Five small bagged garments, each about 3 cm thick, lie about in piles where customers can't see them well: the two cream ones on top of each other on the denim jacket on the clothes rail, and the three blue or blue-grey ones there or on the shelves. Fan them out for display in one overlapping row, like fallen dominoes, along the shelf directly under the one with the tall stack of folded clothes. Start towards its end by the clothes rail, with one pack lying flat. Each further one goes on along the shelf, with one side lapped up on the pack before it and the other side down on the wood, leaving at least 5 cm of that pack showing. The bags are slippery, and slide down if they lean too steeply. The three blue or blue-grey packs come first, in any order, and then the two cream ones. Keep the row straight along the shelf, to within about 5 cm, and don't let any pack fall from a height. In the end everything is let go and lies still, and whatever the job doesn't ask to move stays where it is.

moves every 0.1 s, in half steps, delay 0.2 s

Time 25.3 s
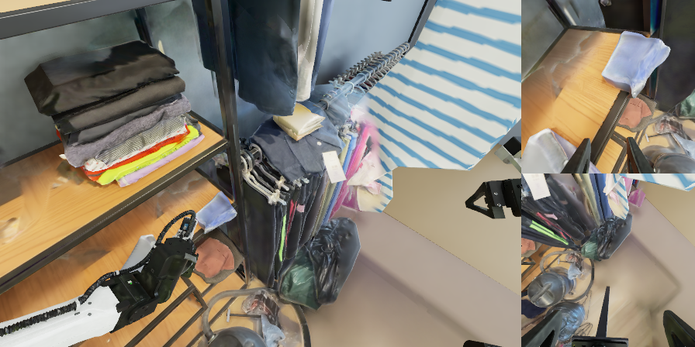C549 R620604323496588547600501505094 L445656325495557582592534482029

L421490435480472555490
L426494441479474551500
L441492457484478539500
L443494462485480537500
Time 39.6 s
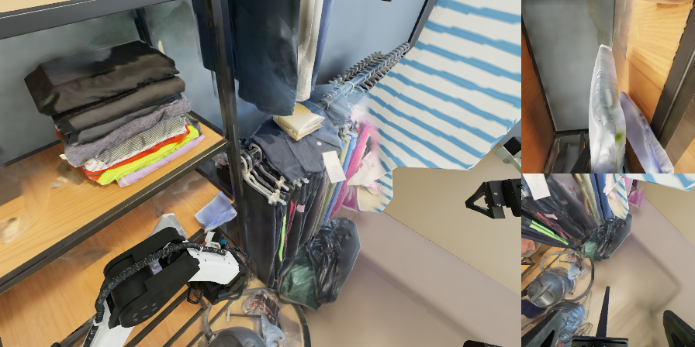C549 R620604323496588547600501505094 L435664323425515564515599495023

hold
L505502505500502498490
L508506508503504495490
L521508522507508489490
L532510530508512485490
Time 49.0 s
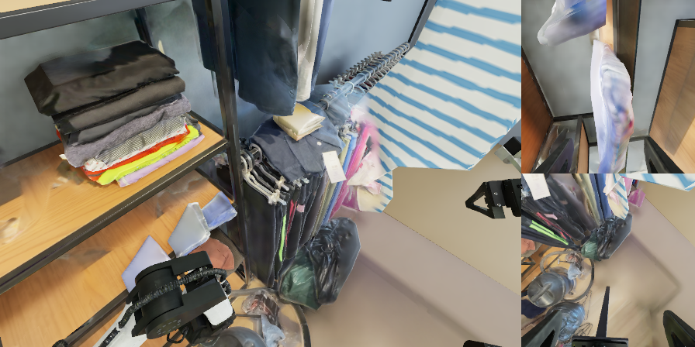C549 R620604323496588547600501505094 L423677304422512562507599490064

L507510514503506495500
L507510514503504495500
L505508512503504495500
L506506510503504495460
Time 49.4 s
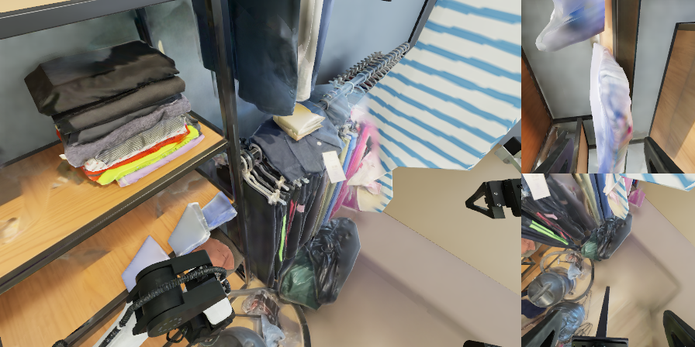C549 R620604323496588547600501505094 L423677304423512563507599490064

L504504507503502497460
L503502505503502497460
L501502502502500499474
L502500500500500498478
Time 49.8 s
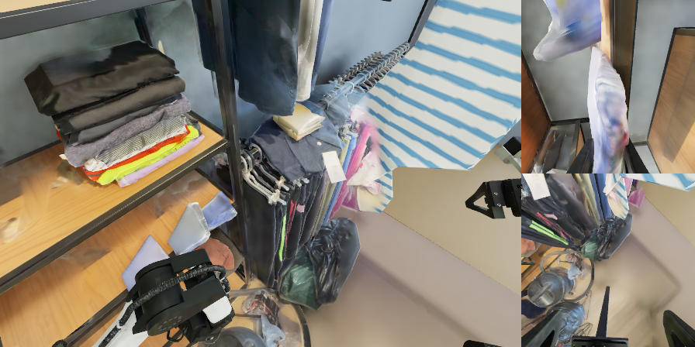C549 R620604323496588547600501505094 L423678305424512564508599491025

L502500500500500498478
L500500500500500500478
hold
hold
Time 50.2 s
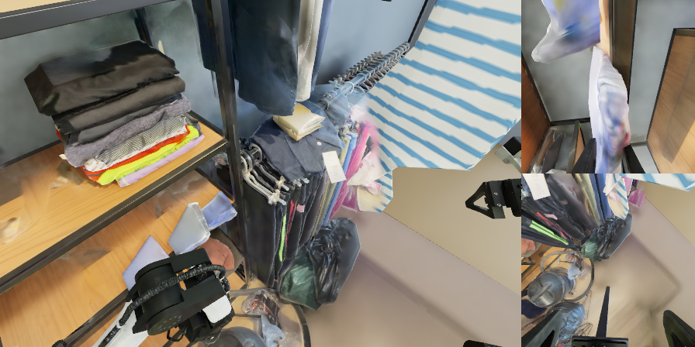C549 R620604323496588547600501505094 L424678306424512564509599491022

L500494500
L500490500502500499490
L502476500503500495490
L504464501506500491490
L504452501507500489490
L502448500506500491490
L500454500503500495490
L499462498
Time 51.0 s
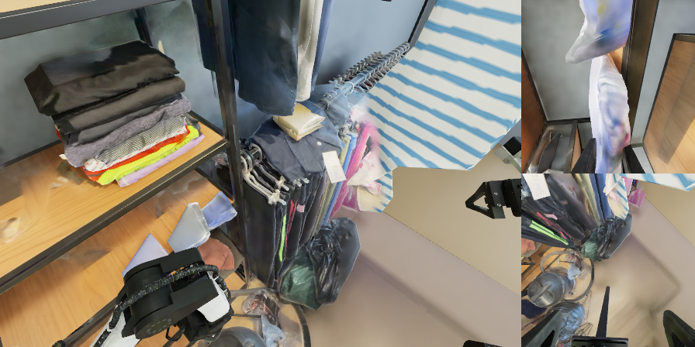C549 R620604323496588547600501505094 L424675306425514565514599494022

L497470497
L497476497497500505490
L495476497496500507490
L497478497496500507490
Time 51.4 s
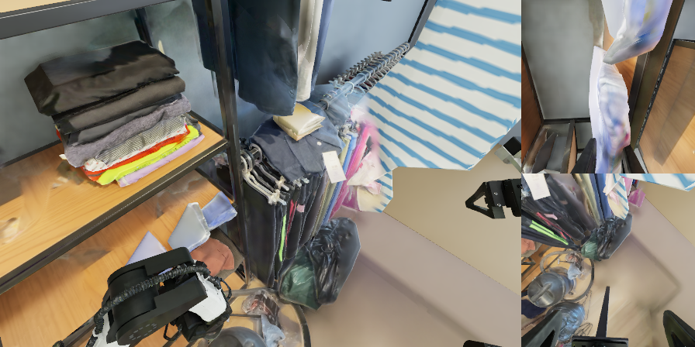C549 R620604323496588547600501505094 L424672306426516565518598497022

L497478497497500505490
L497478497497500505490
L497480497497500505490
L499486498497500505490
L499492498
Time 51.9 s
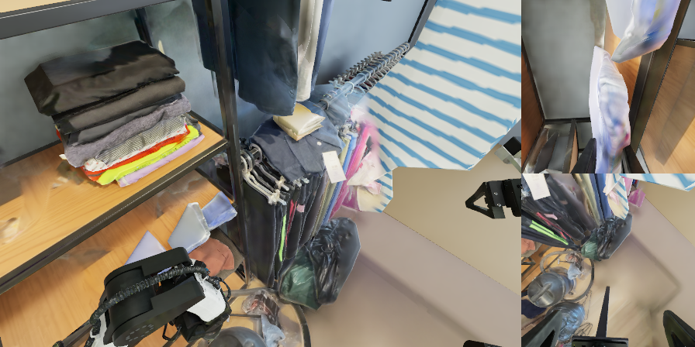C549 R620604323496588547600501505094 L424670306426516565517598496022

hold
hold
hold
hold
